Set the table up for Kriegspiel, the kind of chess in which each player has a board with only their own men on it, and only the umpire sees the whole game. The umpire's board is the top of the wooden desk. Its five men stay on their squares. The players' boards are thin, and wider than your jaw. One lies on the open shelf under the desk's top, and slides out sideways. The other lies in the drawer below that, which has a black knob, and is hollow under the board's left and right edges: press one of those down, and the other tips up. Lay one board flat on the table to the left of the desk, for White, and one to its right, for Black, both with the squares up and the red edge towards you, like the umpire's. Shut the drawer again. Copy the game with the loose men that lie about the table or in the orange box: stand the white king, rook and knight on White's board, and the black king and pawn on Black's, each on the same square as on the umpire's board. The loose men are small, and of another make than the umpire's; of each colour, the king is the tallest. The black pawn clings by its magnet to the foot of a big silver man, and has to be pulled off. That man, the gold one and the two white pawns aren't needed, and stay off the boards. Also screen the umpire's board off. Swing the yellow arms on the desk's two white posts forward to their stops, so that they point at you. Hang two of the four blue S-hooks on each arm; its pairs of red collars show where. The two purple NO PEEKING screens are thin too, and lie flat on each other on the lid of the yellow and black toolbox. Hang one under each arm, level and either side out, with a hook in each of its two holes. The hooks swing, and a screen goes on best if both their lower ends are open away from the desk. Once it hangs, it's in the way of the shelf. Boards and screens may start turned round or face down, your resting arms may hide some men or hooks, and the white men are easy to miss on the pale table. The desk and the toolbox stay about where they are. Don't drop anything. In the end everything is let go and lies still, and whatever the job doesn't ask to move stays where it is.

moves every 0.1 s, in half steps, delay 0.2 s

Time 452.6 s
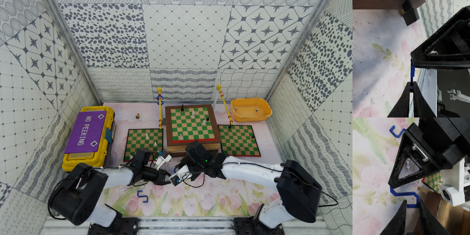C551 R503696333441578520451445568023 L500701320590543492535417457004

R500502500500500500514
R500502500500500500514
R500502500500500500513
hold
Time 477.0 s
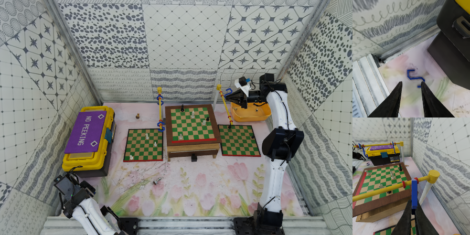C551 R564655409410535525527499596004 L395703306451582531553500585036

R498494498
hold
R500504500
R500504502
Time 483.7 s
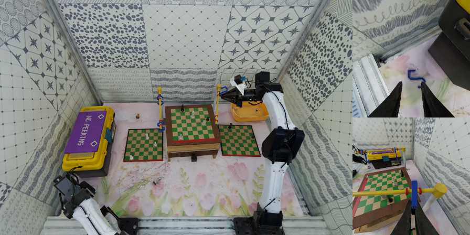C551 R558651408409533525526498596005 L395703305451581530552500585036

R498512504
R496502504
R496490500504498504496
R496482500506498504496
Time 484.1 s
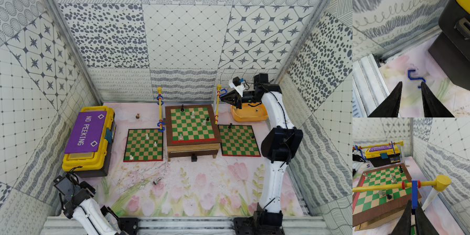C551 R558656409410537525528503596005 L395703305451581530552500585036

R496482498506498504496
R498482498506498504496
R496484498506498504496
R498486496
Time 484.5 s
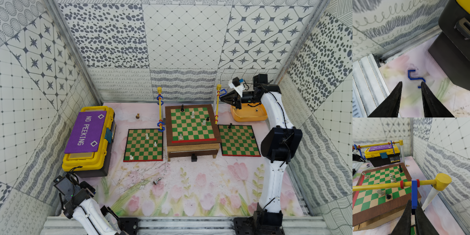C551 R558656409410536525527502596005 L395703305451581530552500585036

R498488496
R498490494
R500490494
R500490494
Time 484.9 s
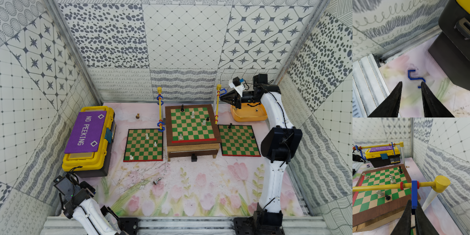C551 R558656410409535525527501596005 L395703305451581530552500585036

R500488496
R500490498
R500494498
hold
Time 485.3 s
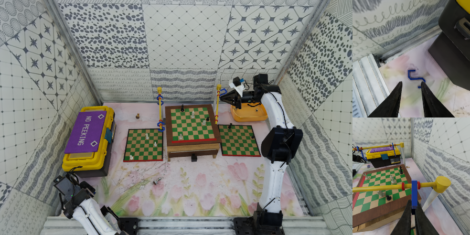C551 R558655409409534525527501596005 L395703305451581530552500585036

hold
hold
hold
hold
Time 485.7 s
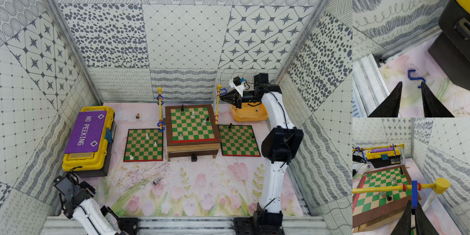C551 R558654409409534525527501596005 L395703305451581530552500585036

R496500506502500498496
R489500509504500498496
R483504509
R481508509
R484514507
R483512509
R485512509
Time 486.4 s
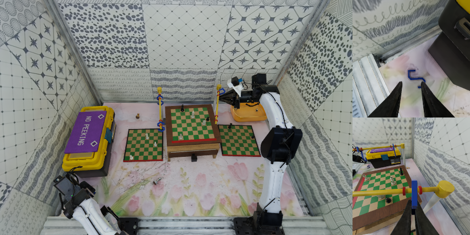C551 R555655409409534524526500597005 L395703305451581530552500585036

R485512509
R492518505502502496496
R498522504500502496496
R502518506
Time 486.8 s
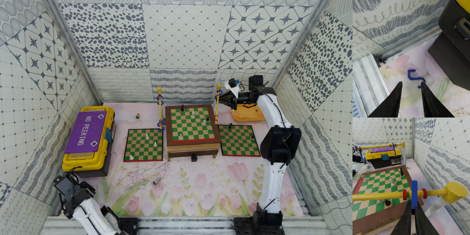C551 R553658409409533524525501597005 L395703305451581530552500585036

R504514506
R504508506
R504508506
R504508506
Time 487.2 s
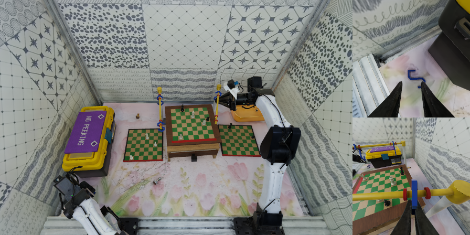C551 R552659409408533523525501597005 L395703305451581530552500585036

R504506506
R504506504
R504506504
R502504504
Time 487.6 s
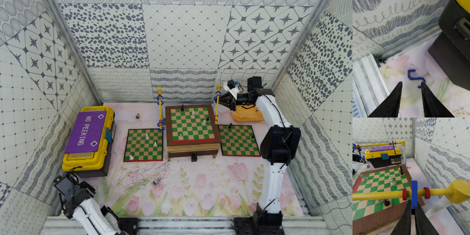C551 R552659409409533523525501597005 L395703305451581530552500585036

hold
hold
hold
hold
